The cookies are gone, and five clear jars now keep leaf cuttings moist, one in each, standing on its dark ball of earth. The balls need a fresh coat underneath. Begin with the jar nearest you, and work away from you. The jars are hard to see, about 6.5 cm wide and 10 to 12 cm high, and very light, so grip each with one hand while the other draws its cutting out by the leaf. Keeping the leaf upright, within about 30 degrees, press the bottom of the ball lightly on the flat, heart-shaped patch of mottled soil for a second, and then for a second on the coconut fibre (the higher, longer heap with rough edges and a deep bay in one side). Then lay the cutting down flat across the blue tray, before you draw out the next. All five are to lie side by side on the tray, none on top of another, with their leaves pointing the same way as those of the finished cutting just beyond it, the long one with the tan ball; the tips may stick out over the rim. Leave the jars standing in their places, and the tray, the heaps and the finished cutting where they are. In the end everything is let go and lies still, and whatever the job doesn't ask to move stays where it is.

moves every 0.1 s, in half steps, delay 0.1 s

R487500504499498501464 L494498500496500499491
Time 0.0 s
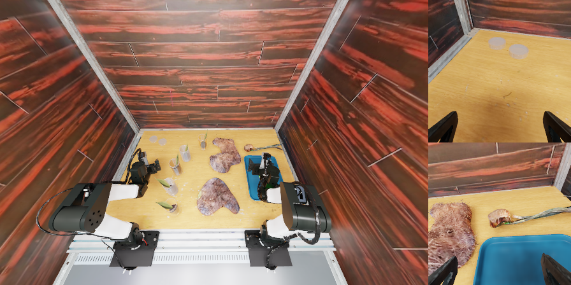C550 R564673360495526596599510503084 L396679360477540589597500525091

R475500509497496500464 L489496500493500499491
R441498515496494501480 L476488499484502496495
R415494523493492501500 L463472500482502493500
R386486528493490501500 L452460489472504489500
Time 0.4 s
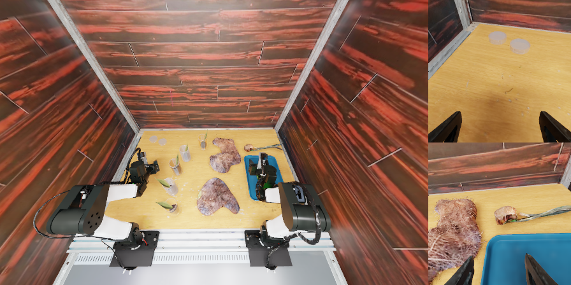C550 R555674361489529595599510508056 L393678360478546586597500525084

R374484528490490501500 L453462474462508485500
R366484514489492500500 L461488445450510476500
R367486504487494499500 L474514424440510469500
R371488486489496497500 L496554398430508460500
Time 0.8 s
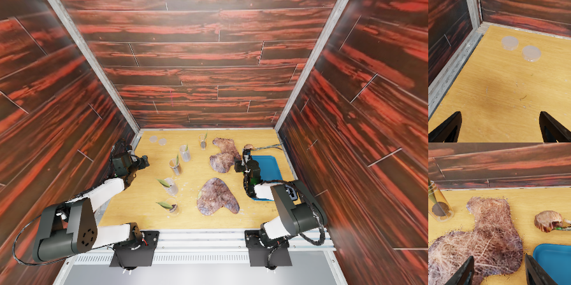C550 R530671363478533592597511520056 L382669357481558579596495527084

R374486477489498497500 L512574383423506453500
R378482464491498494500 L529580368420502444500
R379476457493500493500 L537574362422496440500
R385474446494500492500 L547560361423492436500
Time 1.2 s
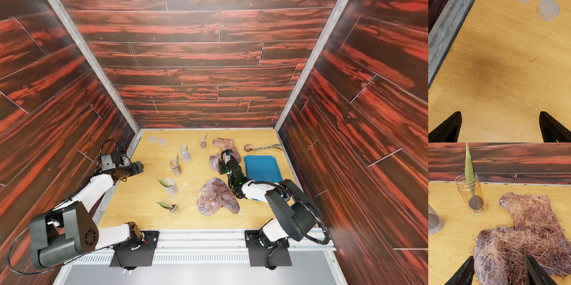C550 R502668356469537588595509530056 L382679339499587550592481533084

R391472437496500493500 L557546357424488431500
R399472426497498492500 L564518361427484429500
R405472420500498492500 L570496364430480426500
R409474410501498490500 L577472373431478424500
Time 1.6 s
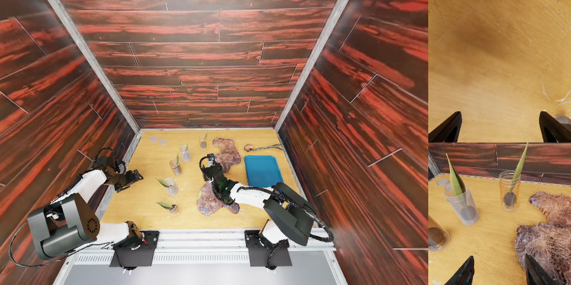C550 R484664344464539585593506537056 L386683323521595524583469547084

R414474405504498490500 L582454376434474421500
R421482397506498491500 L590438389436470420500
R427488392508498491500 L592426397436466420500
R437488387510498493500 L605430416437462419500
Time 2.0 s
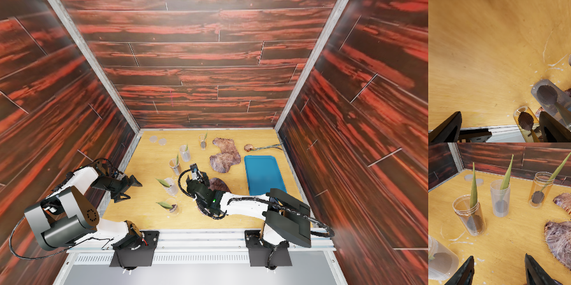C550 R467661325457538582589502546056 L394678309549587504563461567084

R441482383511498494500 L613434431437458419500
R451474379514496497500 L624452445437454421500
R456472376516496498500 L634468452434450421500
R468474379516496498500 L631478461433452431500
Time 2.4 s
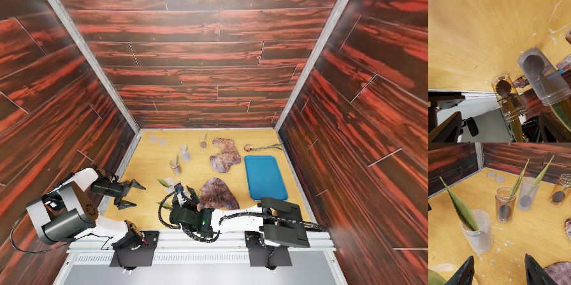C550 R454658299449534579583496555056 L411674300578563497532464588084

R471474384514498500500 L623478469434456441500
R475480417514502500500 L603478478439462460500
R474486444513504501500 L589480481445468474500
R479496485508506500500 L568480485453474485500
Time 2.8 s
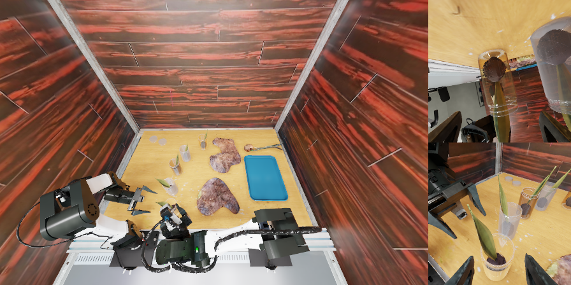C550 R449656284444530577580494560056 L426674296587548494517482597084

R477500509506506500500 L555480487460478489500
R479496519504506501500 L538480490465482490500
R479492519503506503500 L528482488470486490500
R485490516503504503500 L518482490476488490500
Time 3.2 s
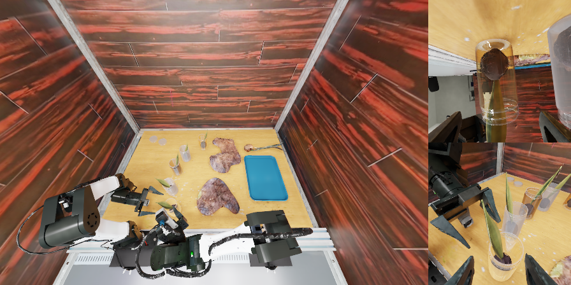C550 R446658285446530579581492558056 L432674296588547494511492599084

R490488510 L513484487480490492500
R493490504 L511484486483494492500
R493490504 L511482486483494492500
R494492503 L511482486483496492500
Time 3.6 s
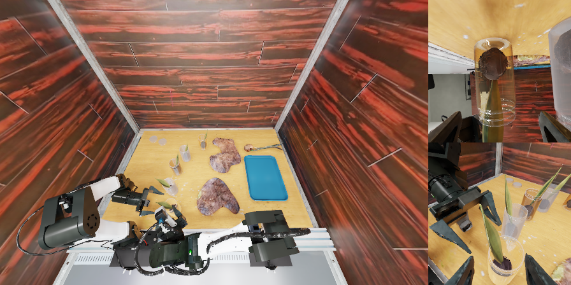C550 R446657285446530579581492558056 L432674296588547495509493599084

R494492503 L511482486483496492500
R494492503 L510484484486496492500
R496494504 L508486486487498493500
R497496503 L506490489490498496500
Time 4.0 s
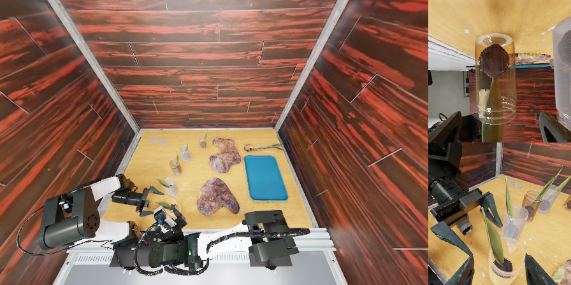C550 R445657286446529579581493558056 L433673295590544495507498600084

L501492496494500497500
L501496499
hold
hold
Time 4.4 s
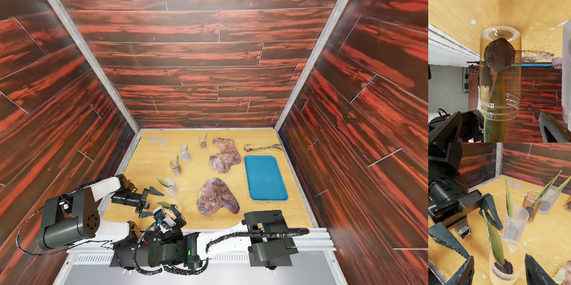C550 R445656286446529579581493558056 L433672294590543494507500600084

hold
hold
R499502504
R494504509
R483510523
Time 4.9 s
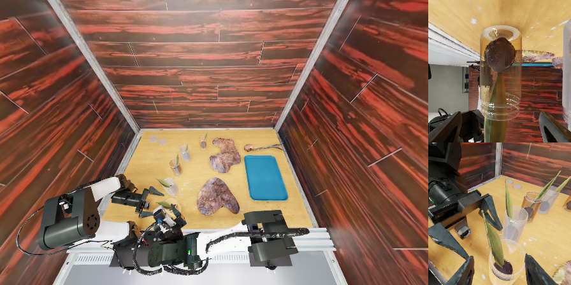C550 R445657286446529579581492558056 L433672294590543494507500600084

R473512533
R464514540
R457514541
R458512531497494503500
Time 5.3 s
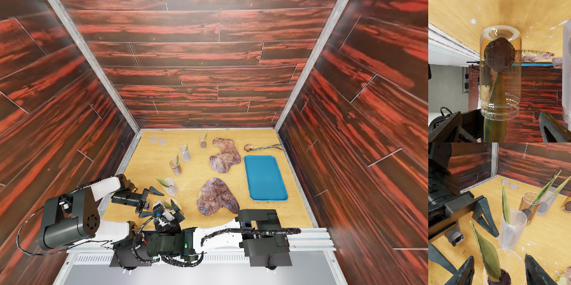C550 R441659293450528582583491555056 L433672294590543494507500600084

R462510524497492503500
R470506510497492503500
R479502502497492503500
R484500496497492503460
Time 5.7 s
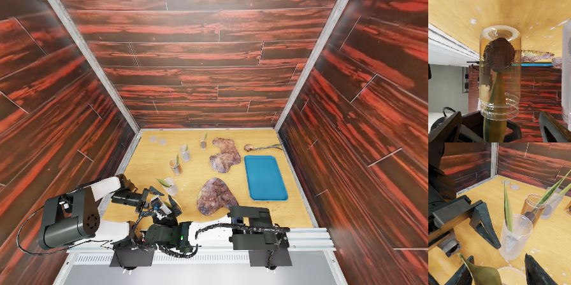C550 R438661298449528581583491555056 L433672294590543494507500600084

R489500494497492503460
R490500496497494503462
R491502494497494503483
R493502496497494500491
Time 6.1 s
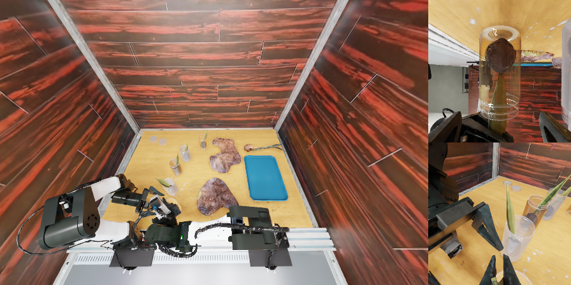C550 R437660297448528581583492556009 L433672294590543494507500600084

R493502496499496501491
R497502497499498501492
L499500501
L499502501500498500500
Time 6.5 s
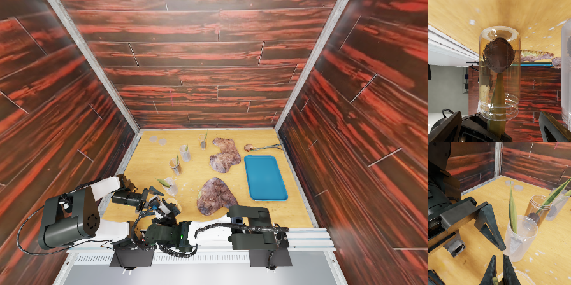C550 R436660297447529580582492557009 L433672294590543494507500600084

R507500501499500507492 L503504511499494501500
R513500501499500513492 L507506518497488500500
R524500501497500520492 L523512525497484500500
R533496504497500525492 L536514527496482499500
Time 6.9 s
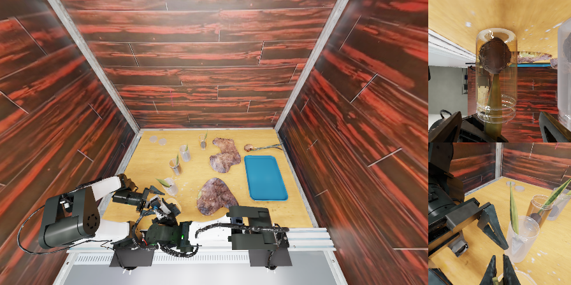C550 R437660297445526580582497557009 L434673296590543496505499600084

R534496503497500523492 L551514508496490499500
R531496503496498521492 L558514495497494497500
R521498501496498513492 L551510485497498497500
R516500501496498507492 L539506483499500496500
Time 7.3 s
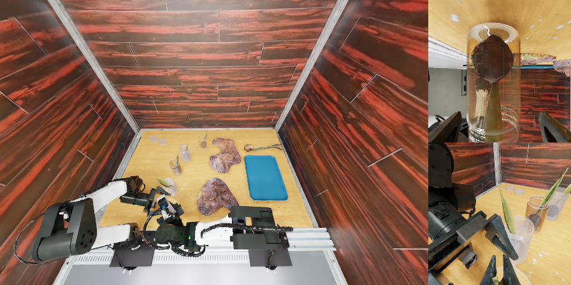C550 R440660297443520579582506558009 L443675294589544493508499600084

R510500501 L523502494
R511500500 L513500498
R511500500 L506500503497496497473
R511500500 L504498501499496499473
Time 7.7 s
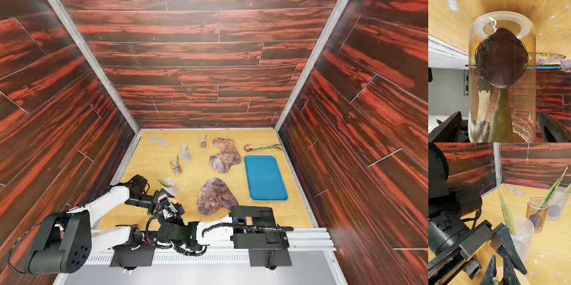C550 R440660298442519579581507558009 L446676293589544493508499600072

R510500499 L503498500500496497485
R507500499 L503500500500496497493
R504500499 L501500501500498497493
L501500501500498497493
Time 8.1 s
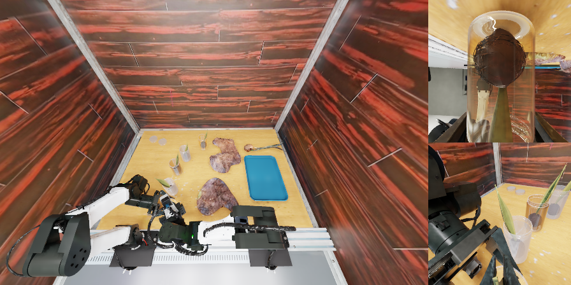C550 R441660297442520579581509558009 L446675293590544494507500600064

R501496499
R501492499
R499472499503496497492
R496452499503492497492
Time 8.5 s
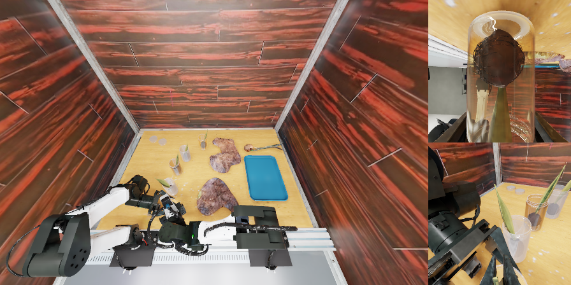C550 R442660297442521578581507558009 L446675293590543494507500600064

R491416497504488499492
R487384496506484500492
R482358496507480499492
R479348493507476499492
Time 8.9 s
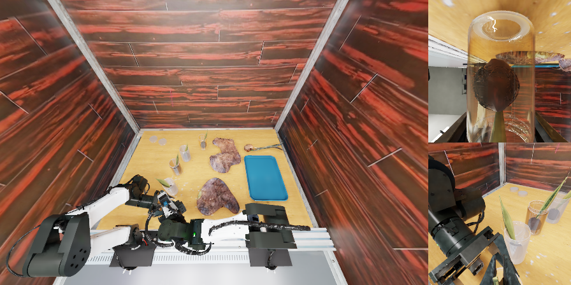C550 R441648297437522574577506564009 L446675293590543494507499600064

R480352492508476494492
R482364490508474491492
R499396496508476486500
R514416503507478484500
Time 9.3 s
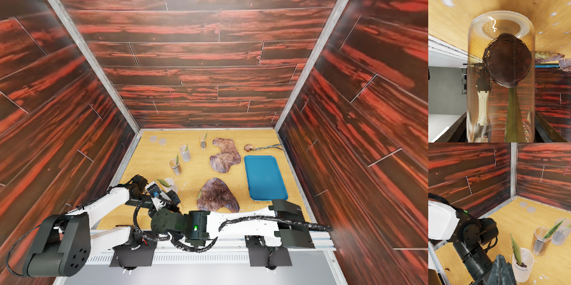C550 R439624296428520567569506572000 L446675293590543494507499600064

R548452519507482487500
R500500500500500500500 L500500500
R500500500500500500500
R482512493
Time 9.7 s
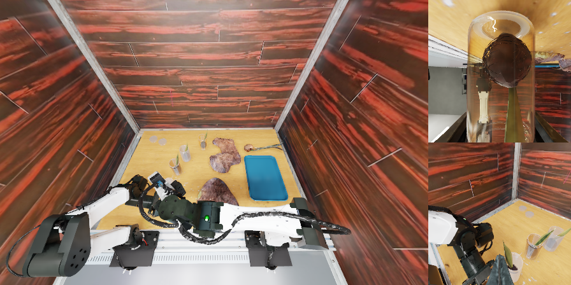C550 R444620298427523564566503575000 L446675293590543494507499600064

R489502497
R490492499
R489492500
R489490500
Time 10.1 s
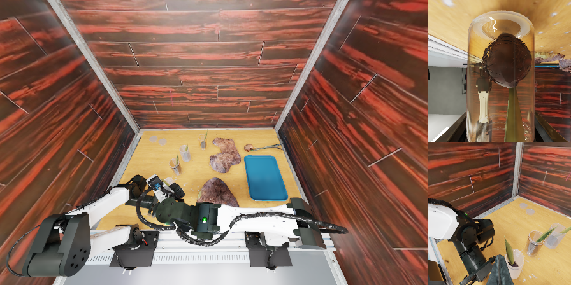C550 R444621298427524564566502575000 L446675293590543494507499600064

R489490500
R490502501500496503540
R492514503500490503540
R500546503497478500531
R510578504496466499506
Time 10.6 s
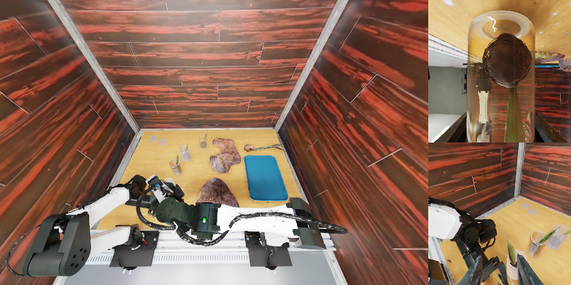C550 R443623298425524561563503577041 L446675293590542494507499600064

R528606497494452497500
R537600486493440504500
R538582467493434510500
R535564456496432516500
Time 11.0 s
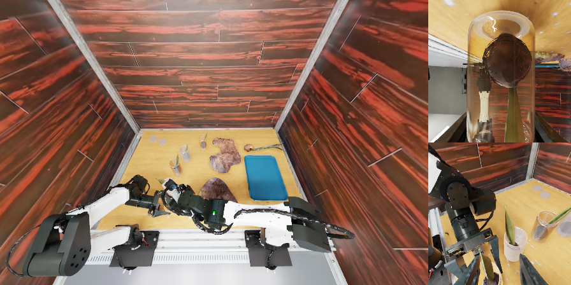C550 R451648300417536543548505588044 L446675293590542494507500600064

R515538450499438518500
R501520453500446520500
R477494466503460520500
R464490479506472517500
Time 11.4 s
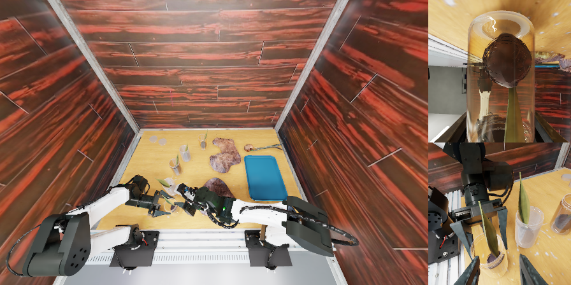C550 R454656296408533521526512596044 L446675293590542494507500600064

R467496488506484508500
R472490495506490508500
R479476499507494510500
R484476502507496510500
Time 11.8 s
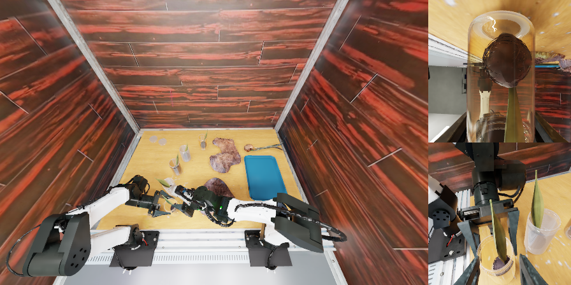C550 R451658295407532516521513597044 L446675293590542494507500600064

R490482501507496507500
R492486500506496506500
R492486500506496506500
R492486500506496506500
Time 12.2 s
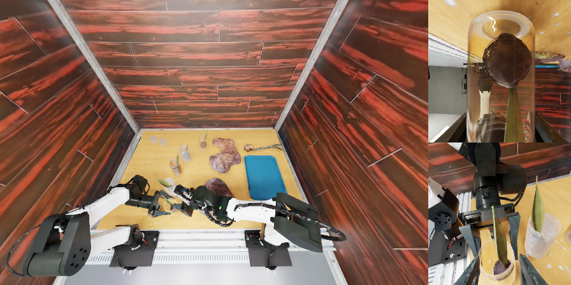C550 R450657295406531515520512597044 L446675293590543494507500600064

R493488501504498504500
R496492501
hold
hold
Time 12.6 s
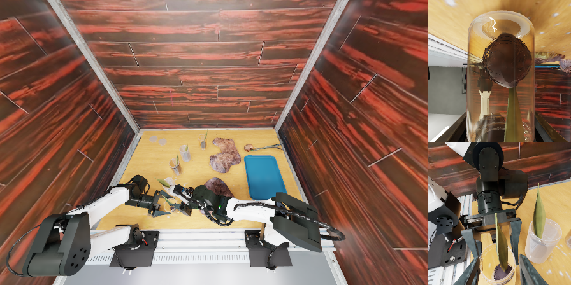C550 R449655295405528515518511598044 L446675293590543494507500600064

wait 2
R496506499
R491510497
R479516499
R466518500
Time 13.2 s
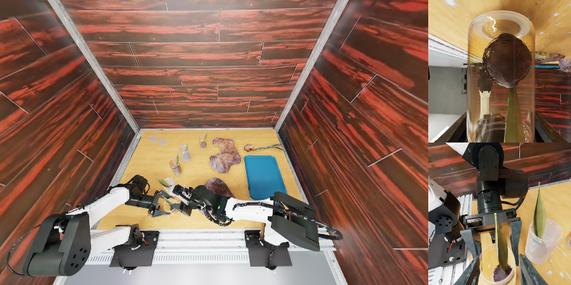C550 R448657295405529514518511598044 L446675293590543494507500600064

R452516503500500500500
R445514505
R452508506
R462506505500502500500
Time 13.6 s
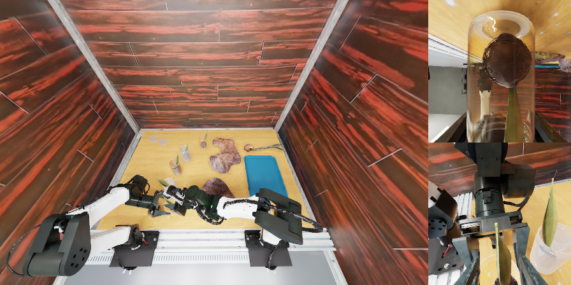C550 R440660296405530513517511598044 L446675293590543494507500600064

R479504502
R487502502
R497504500499504499460
R499506499499504499460
